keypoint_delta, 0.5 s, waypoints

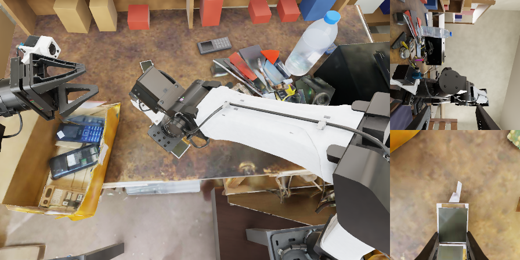R -48 550 212, -25 95 20, 62 0 78, 33. L -176 353 227, 96 0 28, 0 -100 3, 57. Camera 590, 4 93 37, 100 -4 0

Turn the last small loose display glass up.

R501511499507503501502503493 L500500500500496500500505500
